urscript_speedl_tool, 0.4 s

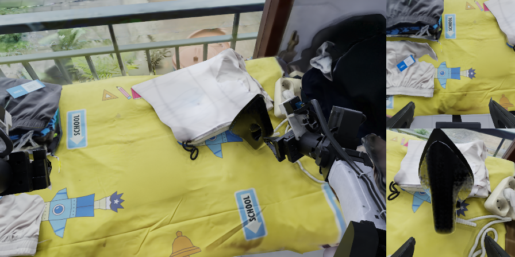R 224 715 410, -45 60 66, 83 0 56, 81. L -314 538 229, -7 87 48, 99 -1 16, 92. Camera 854, 0 86 51, 100 0 0

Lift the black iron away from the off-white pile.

speedl(in_tool([-0.002, 0.000, 0.003, 0.00, 0.00, 0.00]), a=5) # right
rq_move(32) # right
speedl(in_tool([0.000, 0.000, 0.000, 0.00, 0.00, 0.00]), a=5) # left
rq_move(0) # left
